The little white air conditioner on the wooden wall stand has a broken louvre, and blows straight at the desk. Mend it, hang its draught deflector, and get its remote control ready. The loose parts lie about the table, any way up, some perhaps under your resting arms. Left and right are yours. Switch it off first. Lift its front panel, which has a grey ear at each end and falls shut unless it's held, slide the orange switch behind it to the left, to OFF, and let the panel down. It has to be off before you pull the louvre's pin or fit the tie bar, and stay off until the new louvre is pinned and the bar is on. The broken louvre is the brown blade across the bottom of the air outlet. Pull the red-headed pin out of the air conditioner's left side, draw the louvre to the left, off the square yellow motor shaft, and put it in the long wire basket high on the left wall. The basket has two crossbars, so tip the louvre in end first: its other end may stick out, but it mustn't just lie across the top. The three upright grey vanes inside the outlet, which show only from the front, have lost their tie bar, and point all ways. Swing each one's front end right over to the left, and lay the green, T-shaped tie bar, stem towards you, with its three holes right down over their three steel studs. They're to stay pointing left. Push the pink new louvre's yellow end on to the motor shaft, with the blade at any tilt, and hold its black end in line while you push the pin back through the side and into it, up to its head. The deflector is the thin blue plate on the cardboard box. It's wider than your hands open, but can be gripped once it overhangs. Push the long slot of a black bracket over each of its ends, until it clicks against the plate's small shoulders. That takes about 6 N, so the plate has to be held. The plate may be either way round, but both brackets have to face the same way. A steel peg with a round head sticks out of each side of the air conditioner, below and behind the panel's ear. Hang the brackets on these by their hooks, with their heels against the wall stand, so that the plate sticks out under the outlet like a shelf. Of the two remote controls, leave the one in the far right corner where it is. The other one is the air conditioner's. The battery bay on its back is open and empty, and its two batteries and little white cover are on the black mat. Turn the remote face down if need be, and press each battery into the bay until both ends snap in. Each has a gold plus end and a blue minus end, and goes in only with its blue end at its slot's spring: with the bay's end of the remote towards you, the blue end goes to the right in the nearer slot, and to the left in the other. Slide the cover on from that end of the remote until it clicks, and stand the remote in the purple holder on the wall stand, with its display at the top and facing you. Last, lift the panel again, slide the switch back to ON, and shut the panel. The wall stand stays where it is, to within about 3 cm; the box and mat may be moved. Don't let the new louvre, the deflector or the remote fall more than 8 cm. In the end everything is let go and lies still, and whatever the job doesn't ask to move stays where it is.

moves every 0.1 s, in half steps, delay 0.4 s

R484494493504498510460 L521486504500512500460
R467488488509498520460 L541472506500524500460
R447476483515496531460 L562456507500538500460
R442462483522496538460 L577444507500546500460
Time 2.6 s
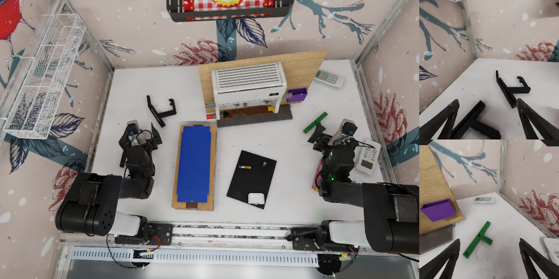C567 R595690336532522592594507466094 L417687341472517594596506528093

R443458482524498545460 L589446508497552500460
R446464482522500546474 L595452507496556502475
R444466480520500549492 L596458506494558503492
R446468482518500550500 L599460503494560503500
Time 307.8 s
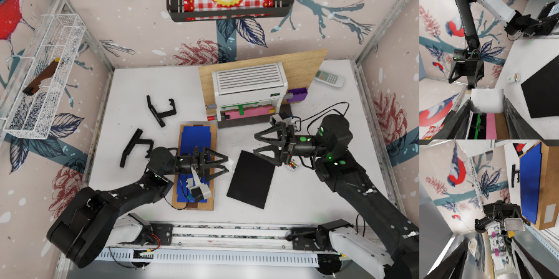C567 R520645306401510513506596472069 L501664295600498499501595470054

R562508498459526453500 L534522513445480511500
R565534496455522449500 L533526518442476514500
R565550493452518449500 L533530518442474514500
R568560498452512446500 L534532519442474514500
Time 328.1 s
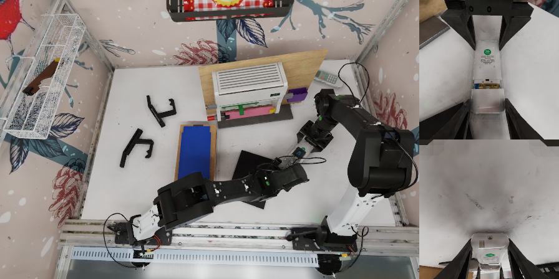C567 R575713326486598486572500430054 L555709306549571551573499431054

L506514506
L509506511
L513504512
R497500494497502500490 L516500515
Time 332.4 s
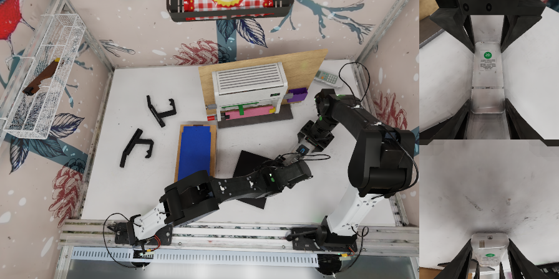C567 R576713326487598486572500431054 L559710309549572550573499431054

R466502446476500513490 L534456546509492479500
R468502447476500513490 L534456546509492479500
R466502446476500513490 L532456544509494479500
R466502446475500515490 L532456544509494479500
R465502447475500515490 L531456543509494479500
R472502457480502512490 L526466533508494483500
R475502465483502509490 L521474528505496486500
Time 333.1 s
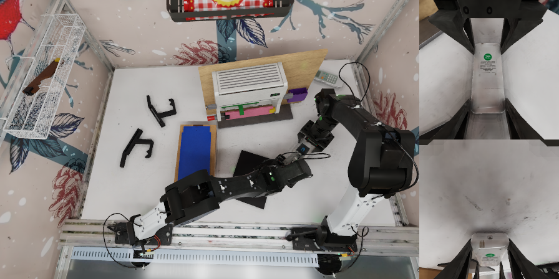C567 R576713326487598486572500431054 L559710309548572550573499431054

R479502472486502509490 L518480522504496487500
R482502478487502507490 L515484517504496490500
R484502482490502507490 L512488514503498491500
R486502486492502506490 L509492511501498493500
R490502490494502506490 L507496507501498496500
R491502495497502503490 L506500503
R493502499 L503504500500500497500
R493502499 L503504500
R493502499 L503504500
R493502499
R493502499
R493502499
R493502499
R493502499
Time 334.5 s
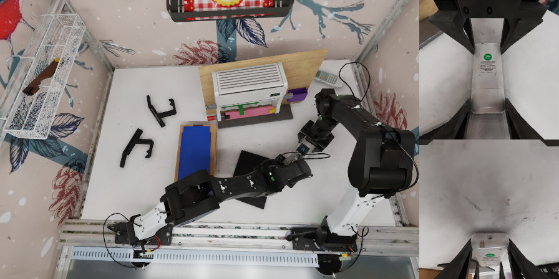C567 R577713326488598486572500431054 L559710309549571550573499431054

R493502499
R493500499
R493500499
R494500497
R493500499
R494500497
R494500497500502503519 L501504499499500499520
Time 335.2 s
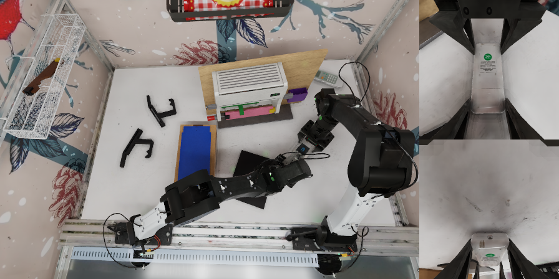C567 R577713326488598486572499431054 L559710309549571550573499431054

R493500499500502503519 L501504499499500499520
R496500499500500503514 L500504500499500501513
R508498500 L493504502
R514498500503498494500 L490504502
R518498501504496493500 L492502503
R518498501504496493500 L492502503
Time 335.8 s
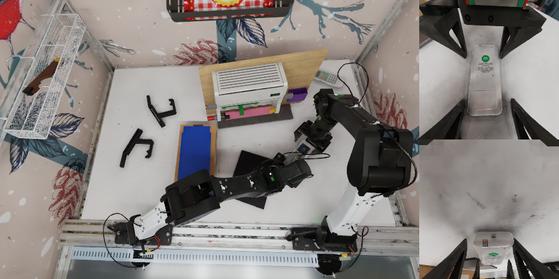C567 R574713326483597485570501429072 L561710309551570549572497430073

R518498501504496493500 L492500503
R518498501504496493500 L492500503
R518498501504494493500 L492500503
R518498501504494493500 L492500503
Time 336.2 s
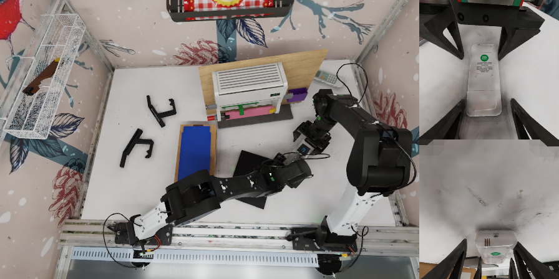C567 R573713325482597485570501428072 L561711308551571549572496430073

R518498501504494493500 L492500503
R518498501504494493500 L492500503
R518498501504494493500 L492500503
R518498501504494493500 L493498504
R518498501504494493500 L496496504
R516498501504496493500 L499494504
R513498501503496494500 L500492506
R513498501503496494500 L500492506
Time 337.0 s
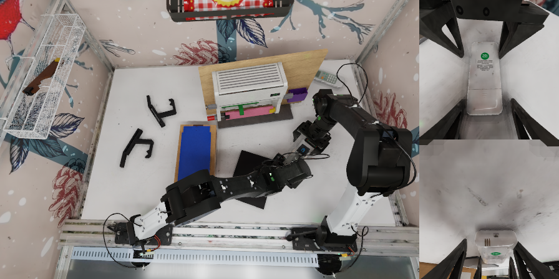C567 R573713325482597485570501428072 L560711308550572548572497430073

R513498501503496494500 L500492506
R513498501503496494500 L502492504
R511498503503498494500 L502492504
R511498503503498494500 L502492504
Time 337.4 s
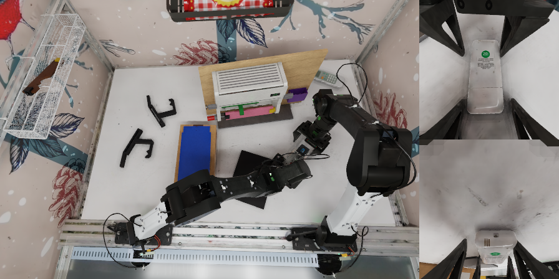C567 R573713325483597484571501429072 L559712308549572549572498431073

R511498503503498494500 L502492504
R510498501504498496500 L502492504
R509498503 L503492503
R509498503 L503492503
R509498503 L503492503
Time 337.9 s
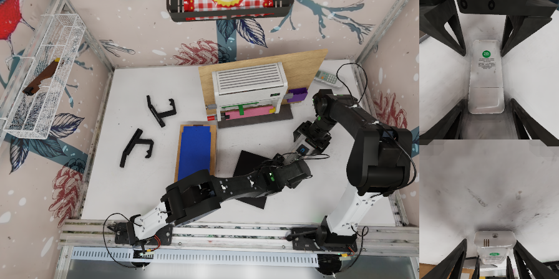C567 R574713325483597484571501429072 L559712308549572549572498431073

R509498503 L503492503
R509498503 L503492503
R509498503 L503494503
R509498503 L501496501
R506498503
R504498504
R503498506
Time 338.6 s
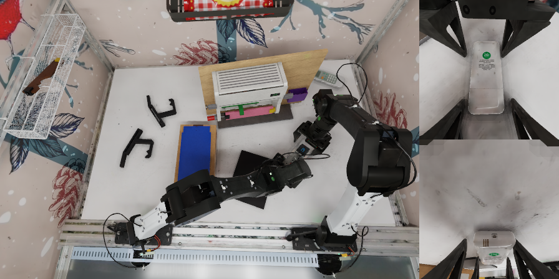C567 R574713325484597485571501430072 L560711309549572549572498431073

R502498504
R502498504
R502498504
R502498504
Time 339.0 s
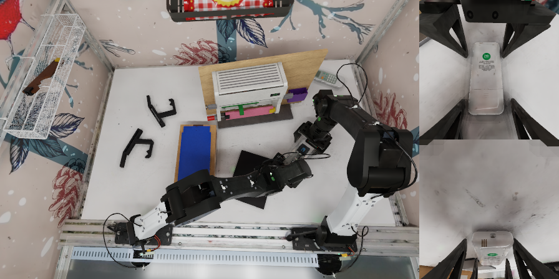C567 R575714325485598485572500430072 L560711309549572549572498431073

R502498504
R502498504
R502498504
R502498504
R506472508
R512448514
R517428519 L502502507
R520418522 L505502515
R519420515 L509502520
R519428507493498502500 L512506522
R510446498492498500500 L507514515
R507458496490498502500 L507522510499500504500
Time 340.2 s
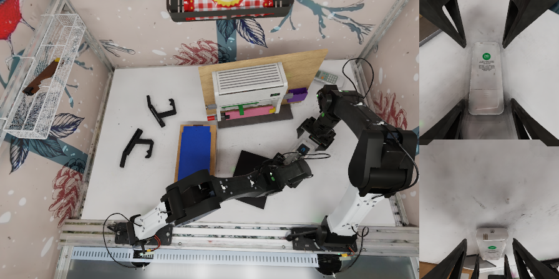C567 R578707329486598489571502430072 L560710309549572550572498431073

R505470491487498502500 L506522508
R504474496489498503500 L506518508
R501488496489498503500 L507516513
R498500490489498503500 L509516514
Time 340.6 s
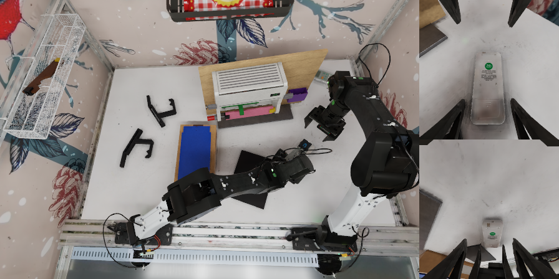C567 R581697333487599490571503430072 L562709312550570551573497432073

R496506490489500503500 L507516513
R496506493489500503500 L505520513
R496506493492500503500 L505520513
R496506496492500503500 L506518511
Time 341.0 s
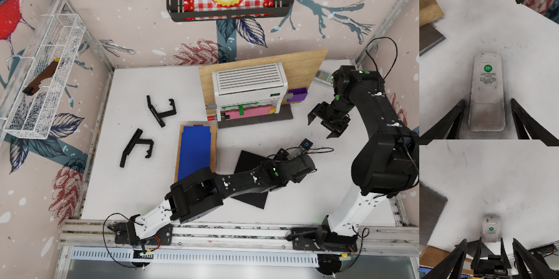C567 R582693333487599490572502430072 L564709314550570551574497433073

R493506496492500503500 L506516506500504503500
R490510496493500504500 L504516498
R490510496493500504500 L504516496
R490510496493500504500 L504516496
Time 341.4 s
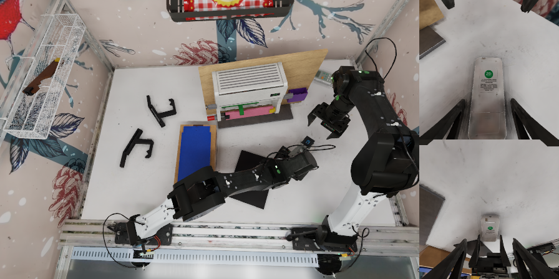C567 R582694333487599489572502430072 L565710316549570552574497433073

R490510496493500504500 L503516497
R490510496493500504500 L503514497
R490508496493500504500 L503512497
R493506496494500503500 L506508497
R494500497 L506508497
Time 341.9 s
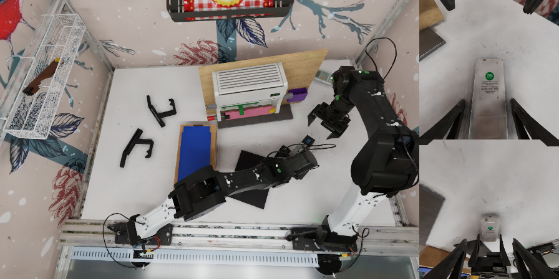C567 R582694333487599489572502430072 L565710316549570552574498433073

R496496499 L506508497
R496494499 L504508496
R496494499 L503508497
R494496500 L503506497
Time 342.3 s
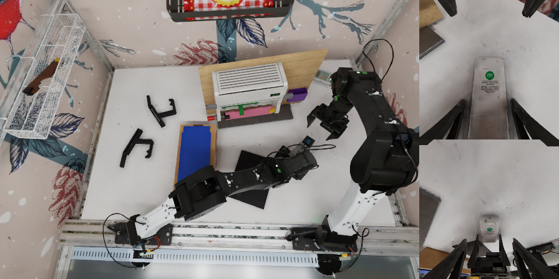C567 R582695332487598487572500430072 L565711316549570552574498433073

R496496502 L503506497
R496496502 L503504497
R496496502 L503506497
R496496502 L503504497
R496496502 L503504497
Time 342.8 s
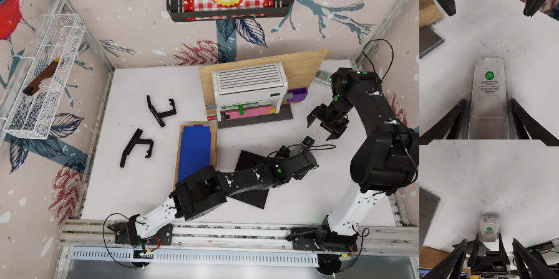C567 R582695332486598486572500430072 L565711316549571552574499432073

R496496502 L503506497
R499496501 L503504497
R499496501 L504504496
L503506497
L503504497
L504504496
L504504496
L503506497
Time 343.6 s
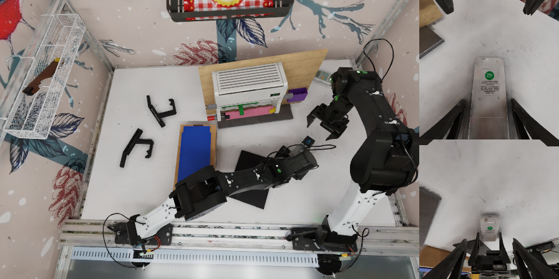C567 R582695332486598486572500430072 L565711316549571551574499432073

L503504497
L503504497
L503504497
L503504497
L504506496
L503506497
L503504497
L503502497
L503502497
L504502498
L503502497
L504502498
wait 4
L501498499500502497460
L501498499500500497460
L501500499500500497460
L500500500500500497460
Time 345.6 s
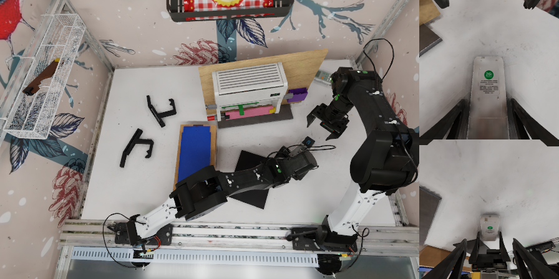C567 R582695332486598486572500430072 L565712316549571551573499432073

L500500500500500497460
L500500500500500497460
hold
hold
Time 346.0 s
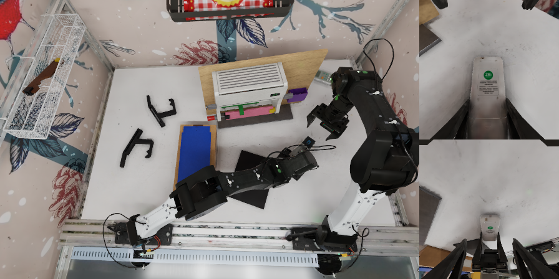C567 R582695332486598486572500430072 L566712316549571551573498432054

hold
hold
hold
L496500499
L494500500
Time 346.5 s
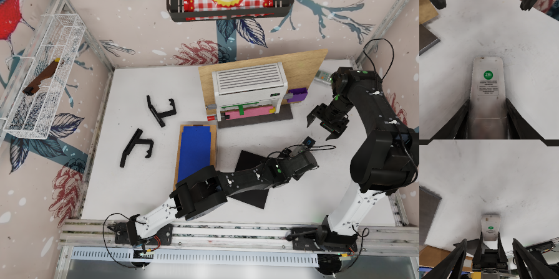C567 R582695332486598486572500430072 L566712316550570550573497431054

L494502500
L494502500
L494502500
L494500500
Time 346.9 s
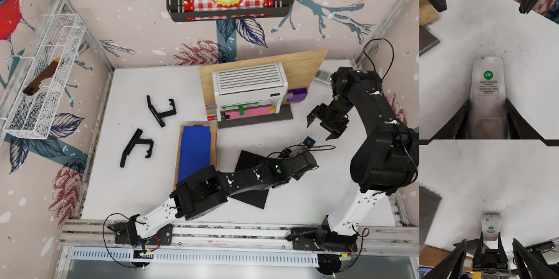C567 R582695332486598486572500430072 L566711316551570551573497431054

L494500500
L494500500
R500500500500500500508 L491472497497498500490
R500500500500500500508 L491442495497498497490
R494494497509506503505 L477430484490498490490
R490486496519510507500 L465418473484500482490
R484476490531514513500 L454408462478500468490
R479458491543516516500 L457400459476500455490
R477448498553516520500 L461396457474500443490
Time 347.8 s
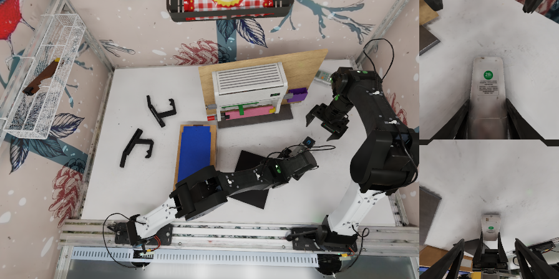C567 R582695332486598486571501430080 L565711315550571549573497431054

R476450505557518521500 L466396457474502437490
R475458506556516523500 L471394458474504434490
R473460508554514524500 L474390461474506431490
R472458509556512525500 L478384465476508430490
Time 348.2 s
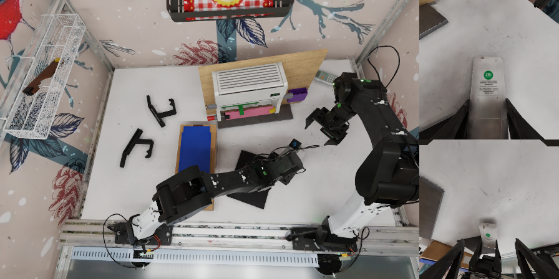C567 R578691328479598500566514426080 L552708307555573540572482433054

R473454511557512527500 L478380468478510430490
R472452512559508528500 L479374469483512428490
R472450512560506530500 L479372469484514427490
R471446513562504528500 L482366475487518427490
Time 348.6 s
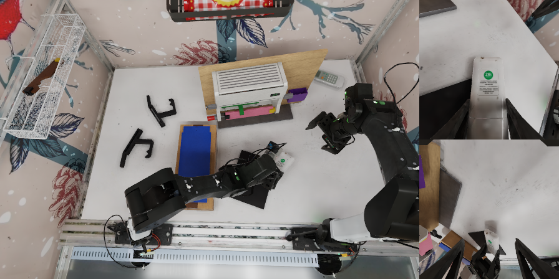C567 R574686324469592522557537427080 L540703300570565529566456439054

R471444513562500528500 L484358479490518427490
R469438512563498527500 L485348483492520427490
R471436511563496527500 L486342486495522427490
R470434508564492525500 L490338493497524428490
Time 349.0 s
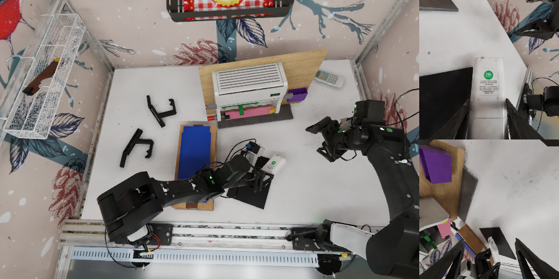C567 R571682321459580544546559434080 L532695296585549521552435445054

R470430505566488524500 L490340499500526431490
R470428502566486521500 L496340502503526433490
R470426499564484520500 L499342504507524438490
R476434502554486513500 L503368500509520450490
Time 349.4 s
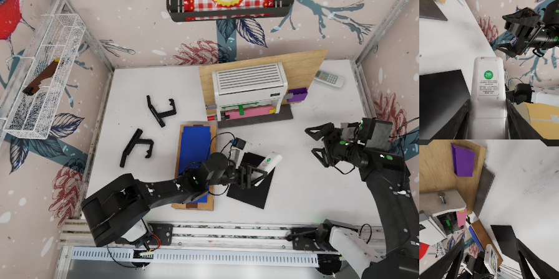C567 R566677319450562560536578449080 L527682296596526514529419449054

R476432499555482511500 L507384504509518459490
R474430492558480511500 L509396511506516464490
R470428482562476510500 L510406515505514469490
R467422477565472510500 L509416517505512472490
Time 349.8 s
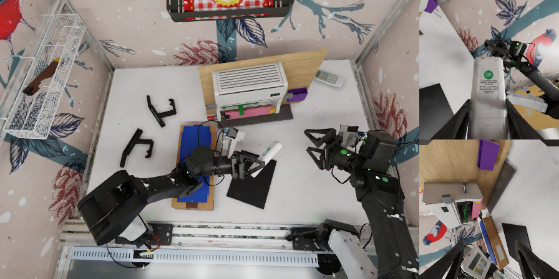C567 R562670317441540570527592471080 L526665299600500506503413451054

R465416473567468505500 L509428511505510474490
R465416470568468501500 L507434510505508477490
R462418464568466498500 L506444506507506481490
R461422460565464496500 L503450503508504486490
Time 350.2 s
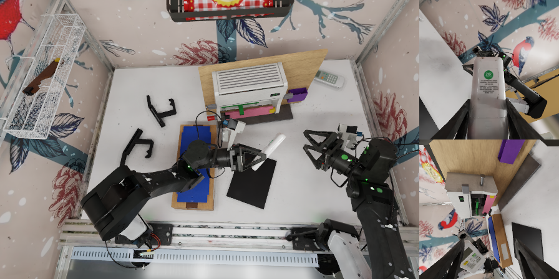C567 R558665315433523571522597488080 L527658302600490501492413452054

R469438468554472493500 L504456501510504487490
R474442470552476492500 L504460501508504488490
R474454470546478492500 L503460503508502488490
R477464472539482493500 L503460503510502490490
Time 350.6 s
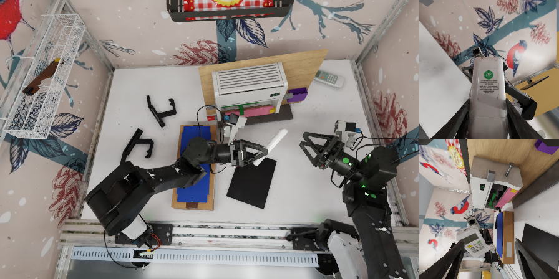C567 R554657312423505564517598514080 L528655303599486499487412454054

R478466474538484492500 L503462503511502488490
R480468475535486492500 L503462503511502488490
R485474478530490492500 L503462503511500488490
R488474480530494492500 L503462503510500490490
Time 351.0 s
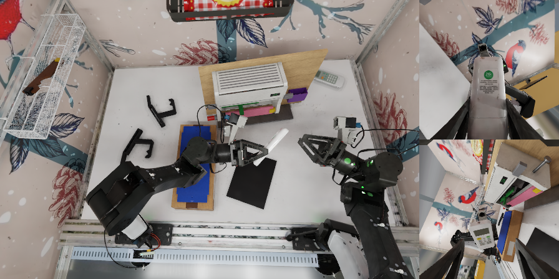C567 R551651309416496555515594530080 L528655302599486498486412455054

R490474485528496494500 L503462503510500490490
R491472486528496494500 L503462503510500490490
R491474489527496495500 L503462503510500490490
R493474487525496494500 L503462503510500490490
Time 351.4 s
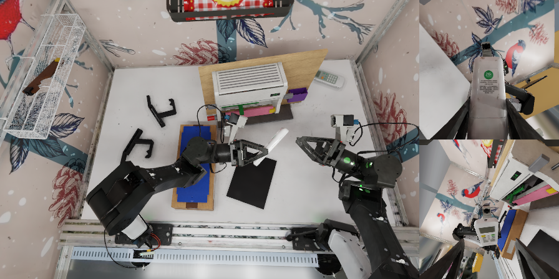C567 R549649308413494549515591538080 L528655302599485498486412455054

R494478489524498495500 L503468503508500491490
R496480490521500495500 L500480500507500493490
R497482492520502497500 L499490499
R497484492517502497500 L499496499
